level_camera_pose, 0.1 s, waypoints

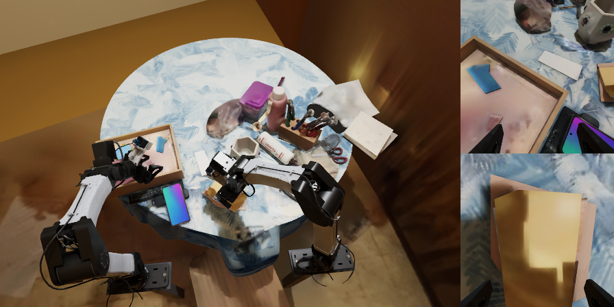R -23 899 395, -18 98 10, 58 2 82, 93. L -300 794 471, 51 63 58, 77 -4 -63, 74. Camera 942, -2 84 54, 100 2 0
R494725349482598510558502582093 L425698368551563558577496437074

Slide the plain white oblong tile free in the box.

R493720353483598510558501582095 L425698368551563558577495437073
